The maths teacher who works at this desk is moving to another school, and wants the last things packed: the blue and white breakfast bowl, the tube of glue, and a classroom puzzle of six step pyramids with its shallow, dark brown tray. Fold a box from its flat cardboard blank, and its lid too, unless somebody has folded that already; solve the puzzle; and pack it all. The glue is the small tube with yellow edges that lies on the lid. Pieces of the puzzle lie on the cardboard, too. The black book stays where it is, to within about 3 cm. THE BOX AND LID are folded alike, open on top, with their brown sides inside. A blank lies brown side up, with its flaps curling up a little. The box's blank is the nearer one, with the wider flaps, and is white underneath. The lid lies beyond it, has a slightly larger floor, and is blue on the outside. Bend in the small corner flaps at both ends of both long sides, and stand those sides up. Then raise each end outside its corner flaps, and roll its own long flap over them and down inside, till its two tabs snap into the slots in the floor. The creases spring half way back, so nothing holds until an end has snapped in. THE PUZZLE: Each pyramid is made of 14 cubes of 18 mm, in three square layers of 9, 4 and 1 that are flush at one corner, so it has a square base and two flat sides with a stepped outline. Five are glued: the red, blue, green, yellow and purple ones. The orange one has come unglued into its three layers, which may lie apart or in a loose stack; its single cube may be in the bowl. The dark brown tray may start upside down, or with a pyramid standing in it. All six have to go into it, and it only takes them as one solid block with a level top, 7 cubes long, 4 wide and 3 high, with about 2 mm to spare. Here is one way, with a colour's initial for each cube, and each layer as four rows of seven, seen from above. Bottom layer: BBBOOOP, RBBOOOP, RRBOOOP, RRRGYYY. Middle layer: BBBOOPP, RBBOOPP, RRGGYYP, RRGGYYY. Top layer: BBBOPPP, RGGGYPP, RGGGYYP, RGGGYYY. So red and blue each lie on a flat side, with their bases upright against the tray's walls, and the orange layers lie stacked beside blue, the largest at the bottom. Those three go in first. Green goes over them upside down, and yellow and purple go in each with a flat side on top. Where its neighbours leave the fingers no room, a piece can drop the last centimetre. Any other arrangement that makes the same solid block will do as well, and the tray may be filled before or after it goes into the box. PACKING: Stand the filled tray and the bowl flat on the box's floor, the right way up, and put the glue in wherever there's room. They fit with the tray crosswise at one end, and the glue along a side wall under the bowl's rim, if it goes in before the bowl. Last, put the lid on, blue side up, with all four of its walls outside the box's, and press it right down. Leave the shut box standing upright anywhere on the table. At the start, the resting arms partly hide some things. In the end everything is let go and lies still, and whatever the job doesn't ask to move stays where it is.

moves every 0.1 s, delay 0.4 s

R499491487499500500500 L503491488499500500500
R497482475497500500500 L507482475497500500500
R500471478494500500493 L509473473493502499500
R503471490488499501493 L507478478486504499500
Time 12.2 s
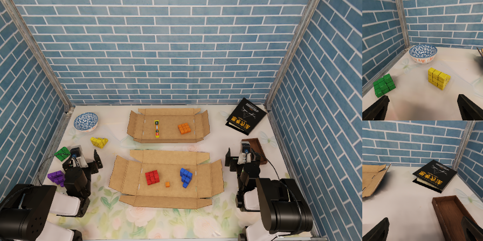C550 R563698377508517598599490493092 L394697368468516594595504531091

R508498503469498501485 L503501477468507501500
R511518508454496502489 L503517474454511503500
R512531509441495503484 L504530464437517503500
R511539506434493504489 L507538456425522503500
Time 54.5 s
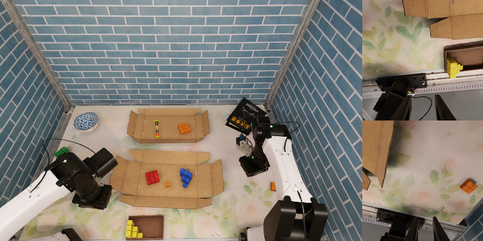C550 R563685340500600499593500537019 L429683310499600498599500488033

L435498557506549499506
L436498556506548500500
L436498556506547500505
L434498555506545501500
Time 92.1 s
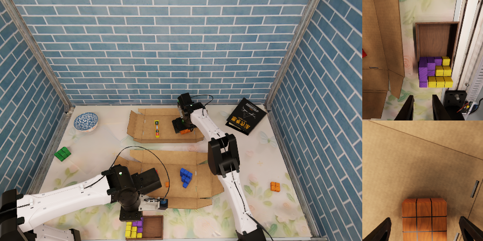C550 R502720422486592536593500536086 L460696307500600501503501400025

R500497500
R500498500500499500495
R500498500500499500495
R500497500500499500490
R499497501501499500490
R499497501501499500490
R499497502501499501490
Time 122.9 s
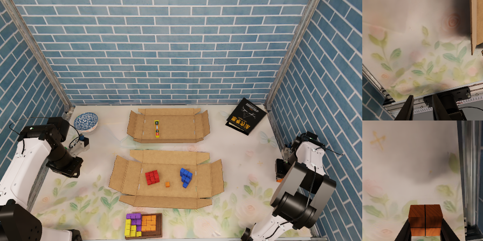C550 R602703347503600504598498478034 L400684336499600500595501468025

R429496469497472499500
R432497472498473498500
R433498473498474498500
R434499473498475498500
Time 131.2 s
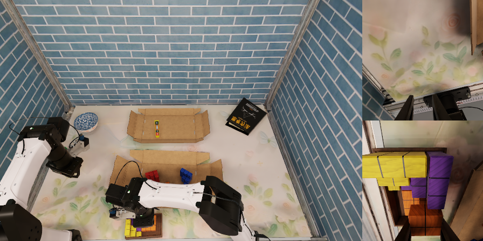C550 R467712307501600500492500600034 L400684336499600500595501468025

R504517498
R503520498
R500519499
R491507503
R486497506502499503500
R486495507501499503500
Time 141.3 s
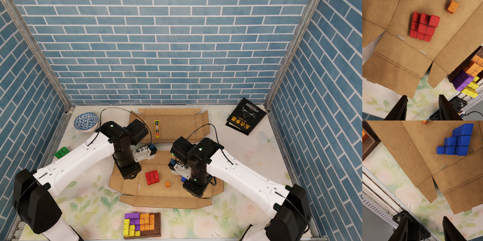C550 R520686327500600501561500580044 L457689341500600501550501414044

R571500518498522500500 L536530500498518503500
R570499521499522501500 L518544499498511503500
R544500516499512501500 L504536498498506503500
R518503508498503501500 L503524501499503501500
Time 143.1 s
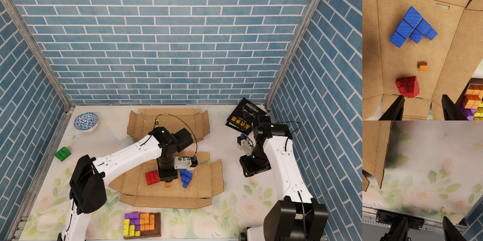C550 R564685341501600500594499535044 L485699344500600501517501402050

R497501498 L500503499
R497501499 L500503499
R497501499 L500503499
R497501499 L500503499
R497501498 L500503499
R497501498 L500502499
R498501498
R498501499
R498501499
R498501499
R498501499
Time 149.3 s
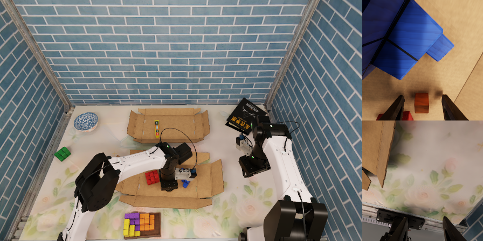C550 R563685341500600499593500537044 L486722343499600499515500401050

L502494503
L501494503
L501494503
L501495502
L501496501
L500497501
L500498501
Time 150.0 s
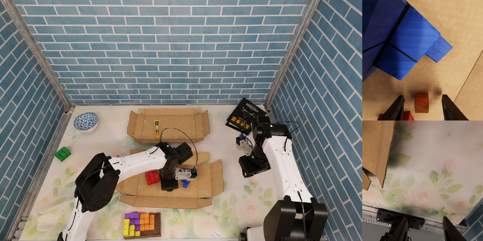C550 R563685341500600499593500537044 L486721344499600500515500401050

L500498501
L500498501
L500498501
L500498501
L500498501
L500498501
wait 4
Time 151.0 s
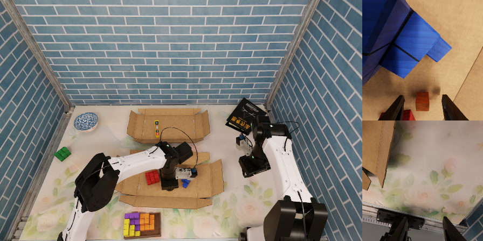C550 R563685341500600499593500537044 L486720344500600500515500401050

L500500500500500500495
L500500500500500500495
L500500500500500500490
L500500500500500500490
L500500500500500500490
L500500500500500500490
L500500500500500500490
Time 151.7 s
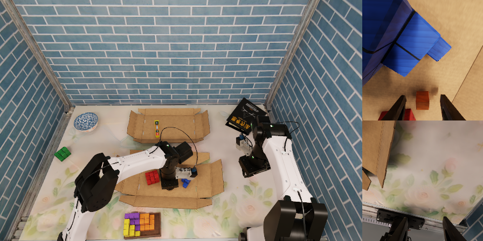C550 R563685341500600499593500537044 L486720344500600500515500401043

L500500500500500500490
L500500500500500500490
L500500500500500500490
L500500500500500500490
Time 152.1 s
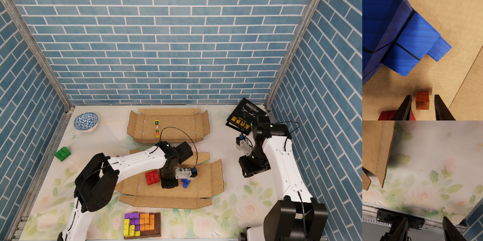C550 R563685341500600499593500537044 L486720344500600500515500401027

L500500500500500500492
L500500500500500500492
L500500500500500500495
L500500500500500500505
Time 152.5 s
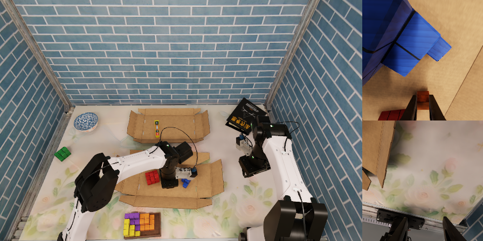C550 R563685341500600499593500537044 L486720344500600500515500401016

hold
hold
hold
hold
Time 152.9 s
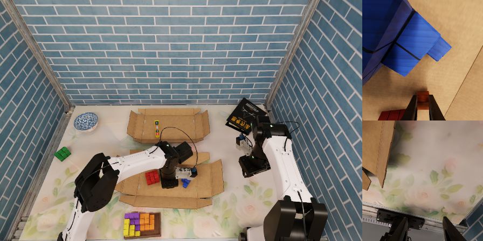C550 R563685341500600499593500537044 L486720344500600500515500401016

L502478499500501499500
L503456499500502498500
L493451487499502500500
L480457473497501502500
L464473453496502504500
L459485442495502505500
L455490436495502505500
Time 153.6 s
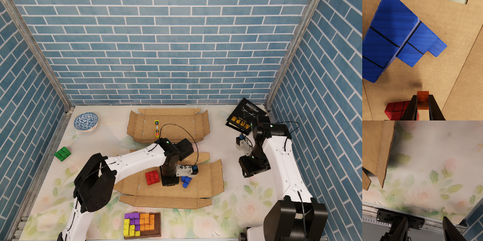C550 R563685341500600499593500537044 L488710345503600503515502401016

L457488438496502504500
L458491441497502503500
L460495443497502503500
L474514461498501502500
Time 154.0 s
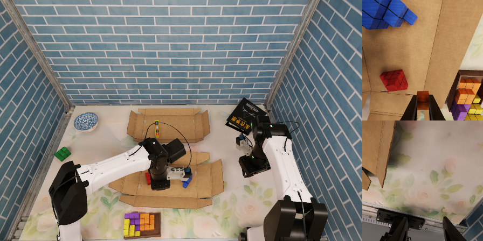C550 R563685341500600499593500537044 L477699330501600501513501401016

L488530478498499501500
L498531493
L504523499
L507512502
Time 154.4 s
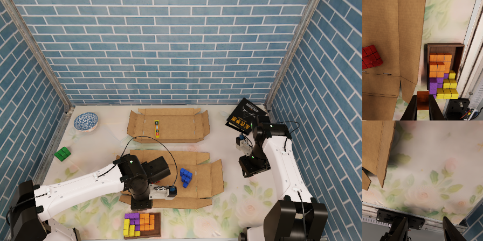C550 R563685341500600499593500537044 L466694314502600502509501400016

L503511501499501501500
L501511500
L500511499498501503500
L500511499498501503500
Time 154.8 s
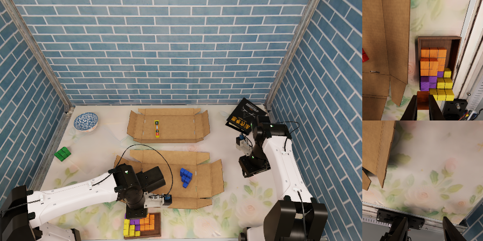C550 R563685341500600499593500537044 L464699310502600502511501401016

L500511499498501503500
L500511499498501503500
L500511499498501503500
L500510499
L500507499
L499504499
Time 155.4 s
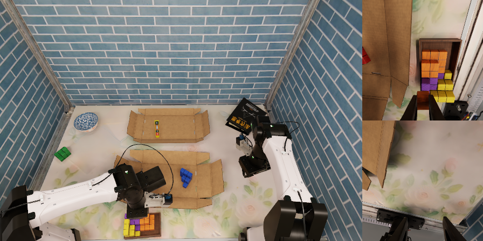C550 R563685341500600499593500537044 L464699310502600502511501401016

L499503499
L499503499
L499503499
L498503499
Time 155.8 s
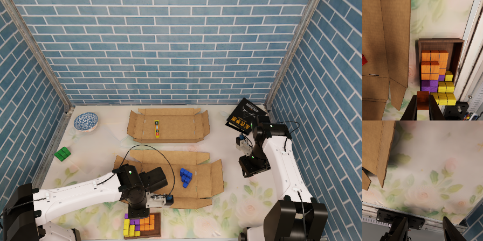C550 R563685341500600499593500537044 L464701311500600501511501401016

L498503498
L499503498
L498503498
L499503499
L499503499
L498503499
L499503499
L498503498
L499503498
L498503499
L498503499
L499503499
L500507497500500500500
L500512496
L501516495499499500500
L503516494
L504511496
L504507497
L503502499499500499500
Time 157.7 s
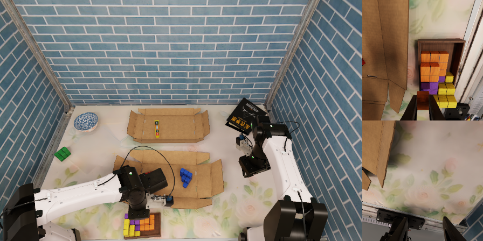C550 R563685341500600499593500537044 L464704310500600501510501401016

L502500500499501499500
hold
hold
L502500498
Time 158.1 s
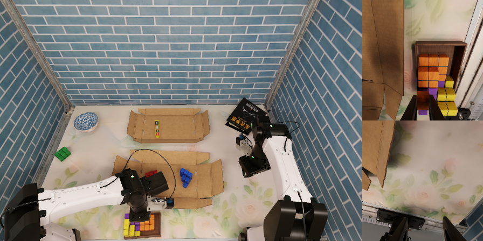C550 R563685341500600499593500537044 L465706310501600501511501401016

L502500498
L502500499
L501507498
L500514498499499501500
L499518497
L499519497
L498510499499500499500
L497503500500500497500
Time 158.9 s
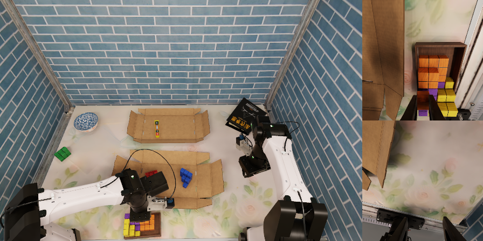C550 R563685341500600499593500537044 L465706310501600501510501401016

L498500500
L498498500
L499497500
L499497500
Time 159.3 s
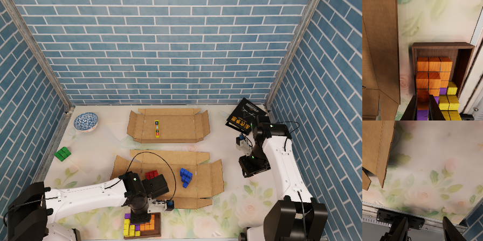C550 R563685341500600499593500537044 L464711309499600500510500401016

L498500500
L498502499
L498502499
hold
L499500500
L500498500500501499500
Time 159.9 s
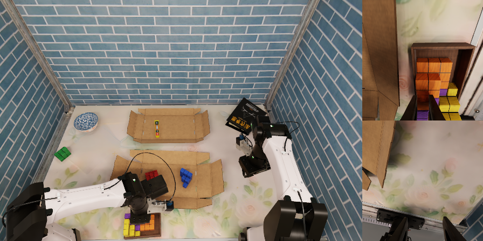C550 R563685341500600499593500537044 L464711309500600500510500401016

hold
hold
hold
hold
L500499500500500500514
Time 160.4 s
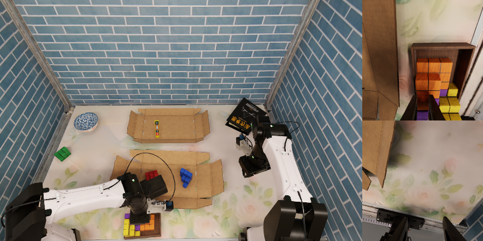C550 R563685341500600499593500537044 L464711309501600500510500400016

L500499500500500500510
L500499500500500500505
hold
hold
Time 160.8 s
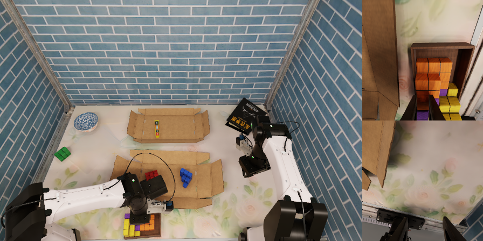C550 R563685341500600499593500537044 L464711309501600500509500400020

hold
hold
hold
hold
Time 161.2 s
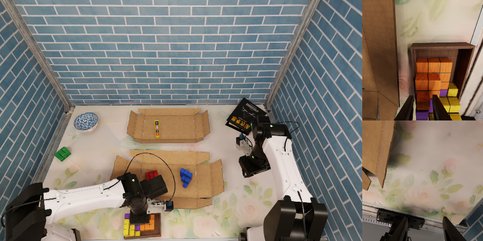C550 R563685341500600499593500537044 L464711309501600500509500400026

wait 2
L500479500
L500460501500499499500
L500445501
L497442499
L487448499498498503500
L481453500497498505500
L466466510497495505500
L455476519497492505500
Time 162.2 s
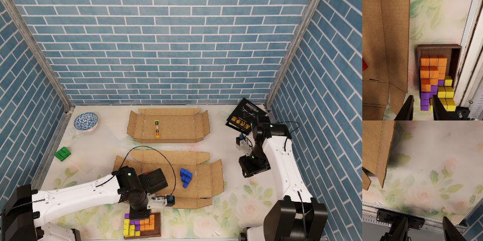C550 R563685341500600499593500537044 L467696311506600503510502400026

L439492526496489506505
L434502530496489506505
L435505534496489504506
L438506536496490503500
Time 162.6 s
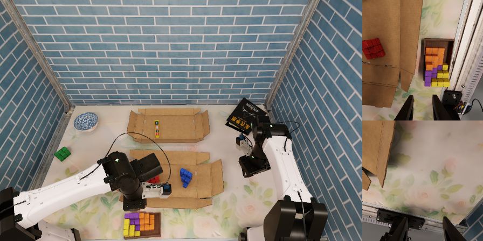C550 R563685341500600499593500537044 L460684315505600502517501401026

L442502542498491501500
L444501545499492500500
L445501548500493500505
L444502548500493500505
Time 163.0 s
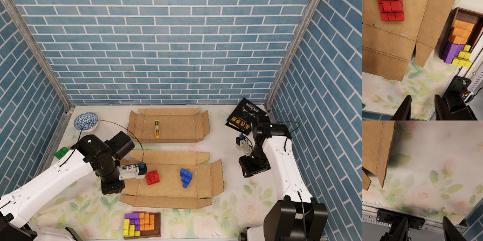C550 R563685341500600499593500537044 L438683328501600500536499407033

L443503546500492501506
L442503546499491501500
L442503546499491501505
L441504546499490501500
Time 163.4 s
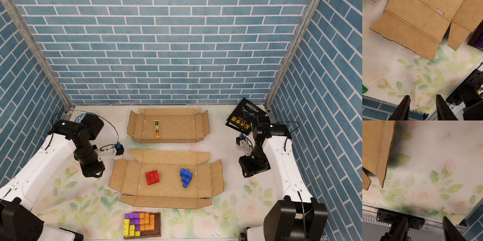C550 R563685341500600499593500537044 L417683342501600499551499414037

L440505543498490501500
L440505541497489501500
L440506540499488502505
L440506539501486502506
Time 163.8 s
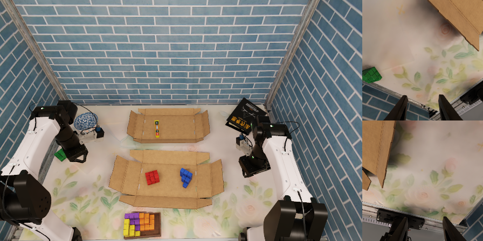C550 R563685341500600499593500537044 L396683358501600501563500423043

L444510537504486503506
L446514538506486504500
L466529522498490501500
L481541511491493498500
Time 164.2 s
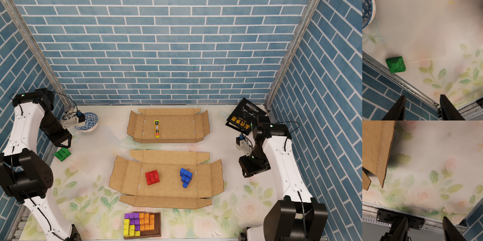C550 R563685341500600499593500537044 L378682371499600504573503432047

L494536503490496497500
L499523500493497498500
L502510500497499499500
L505504503499501500500
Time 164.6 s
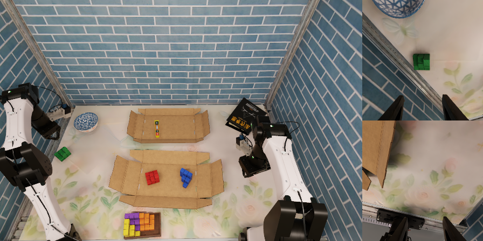C550 R563685341500600499593500537044 L362687382496600508581507441051

L505504503
L503504502
L502504502
L503504502
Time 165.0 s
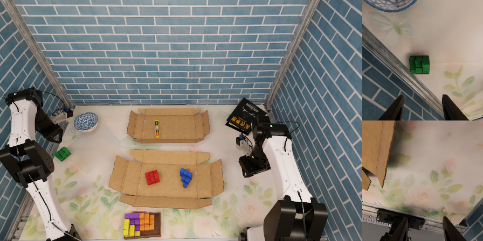C550 R563685341500600499593501537044 L362692382498600503581503441051

L502504502
L503504502
L502504502
L502504502
L502504502
L502504502
L502504502
L503504502
L502504502
L502504502
L502504502
L502504502
L502504502
L502504502
L502504502
L501505501
L501505500
L500505500
L500505500
L500505500
L500505500
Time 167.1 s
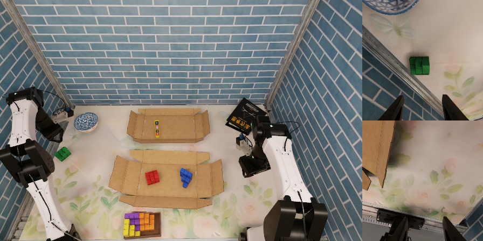C550 R563685341500600499593501537044 L362692382498600503581503441051

L501518499499499499500
L502531499499498498500
L503538499499498498500
L502530504503498499500
L500520509506498501500
L500516509507498501500
L500514509507498501500
L501513508506498501500
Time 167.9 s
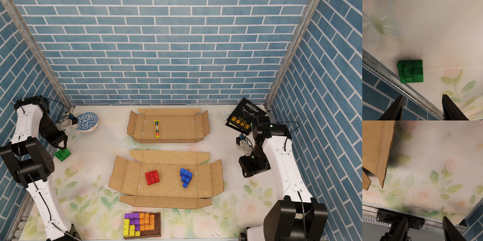C550 R563685341500600499593501537044 L363706379502600495581496441051

L501505508506498501500
L501498507505499501500
L501497505504499501500
L501498502502500501500
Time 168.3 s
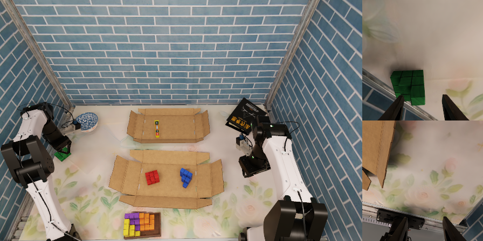C550 R563685341500600499593501537044 L363714380501600496581497442051

L501498501
L501498500
L501498500
L501498500
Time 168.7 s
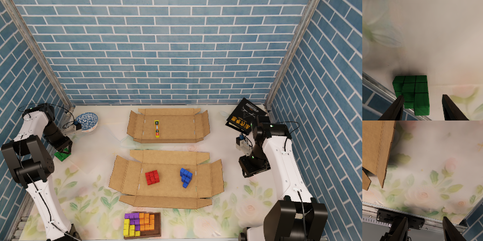C550 R563685341500600499593501537044 L363715381500600499581499442051

L501498500
L501498500
L501498500
L501498500
L501498500
L501498500
L501498500
L501498500
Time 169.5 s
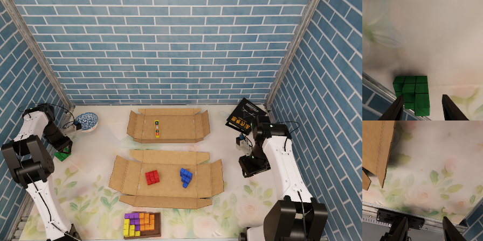C550 R563685341500600499593501537044 L363715381500600499581499442051

L501498500
L501498500
L500498499
L500498499
L500498499
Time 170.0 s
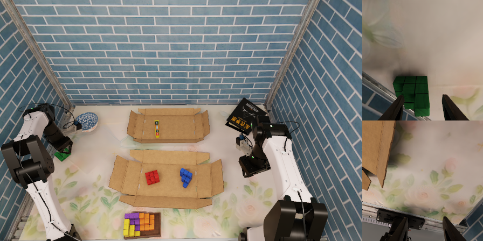C550 R563685341500600499593501537044 L363715382500600499581500441051

L499498500
L499498500
L499498500
L499498500
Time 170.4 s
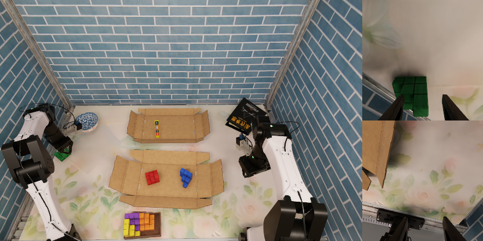C550 R563685341500600499593501537044 L364715381500600499581500441051

L499498500
L499498500
L499498500
L499498500
L497497500500498499500
L495497500499497499500
L496497500
L498499501
L499502499
L500503499499500499500
L500503500
L500504500
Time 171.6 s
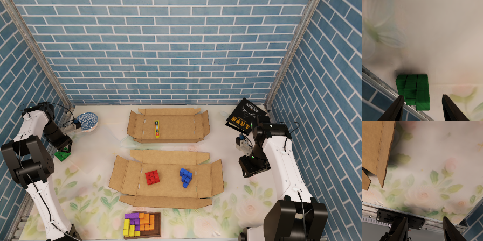C550 R563685341500600499593501537044 L363713382499600500582501443051

L499504499
L499504499
L500504500
L500504500
L500504500
L500504500
L500504500
L499504500
L499504500
L500504500
L500503500
L500504500
L500504500
L500504500
L500504500
L500504500
L500503500
L500503500
L499503499
L499503499
L499503500
L499503500
L499503499
L498507498498500499500
L496511497
L496511497
L497510497
L498508497
L500506499
L499506499
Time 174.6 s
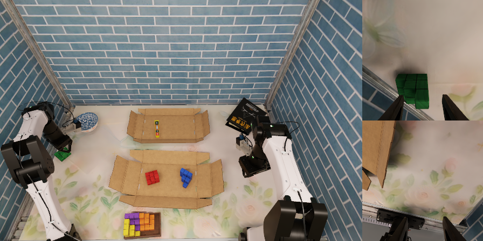C550 R563685341500600499593501537044 L363712382500600500582500443051

L499506499
L499506499
L499506499
L499506499
L499506499
L499506499
L499506499
L500506498
L500503498
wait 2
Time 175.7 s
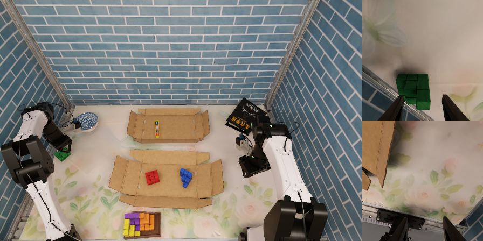C550 R563685341500600499593501537044 L363713382500600499582500443051

hold
L499500499500501500495
L499500499500501500495
L500500499500500500490
L500500500500500500490
L500500500500500500490
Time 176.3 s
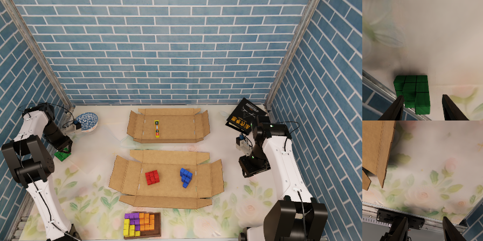C550 R563685341500600499593501537044 L363714382501600499582499443049

L500500500500500500490
L500500500500500500490
L500500500500500500490
L500500500500500500490
